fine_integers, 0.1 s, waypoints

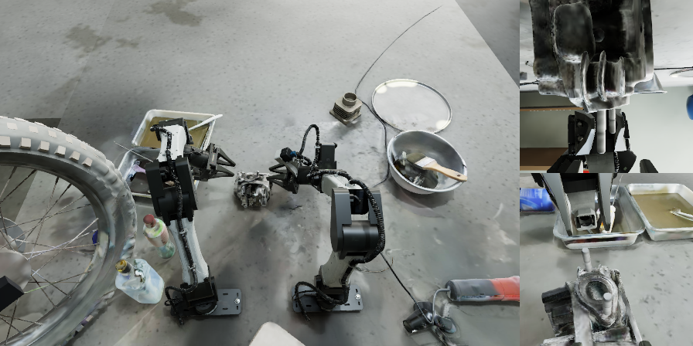R 351 -29 152, 28 91 -30, 96 -29 0, 32. L 366 99 163, -5 -86 -50, 100 -9 5, 34. Camera -190 20 968, 56 -1 -83, -3 -100 -1
35107,-2871,15190,-16693,-12434,-12333,3247,36612,9919,16329,16760,14951,-9160,3383

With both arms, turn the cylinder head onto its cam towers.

35371,-2164,14825,-16680,-12429,-12294,3162,36540,9157,16985,16595,14798,-9011,3452
